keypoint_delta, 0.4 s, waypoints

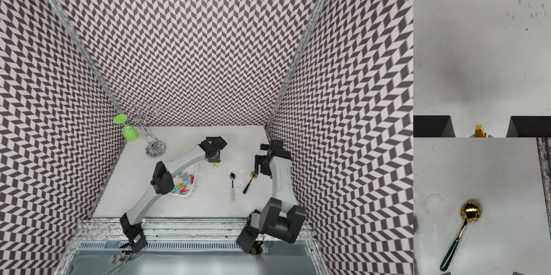R 297 744 341, 8 95 29, 98 -2 -18, 74. L 40 815 476, 15 87 47, 99 -11 -13, 14. Camera 881, -1 77 64, 100 2 0

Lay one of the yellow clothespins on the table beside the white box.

R500500500500499500500500500 L506539494475508497503504492
